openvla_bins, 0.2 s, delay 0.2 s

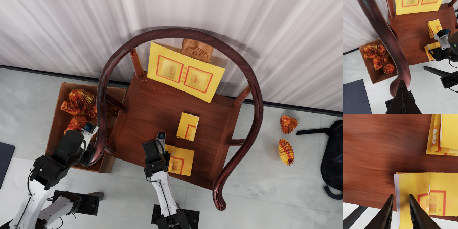R -58 178 1310, 2 -12 99, 98 18 1, 34. L -302 113 1080, 23 -20 95, 87 48 -11, 0. Camera 1374, 0 -21 -98

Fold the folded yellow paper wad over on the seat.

128 128 128 128 128 128 93 123 127 128 129 127 128 0
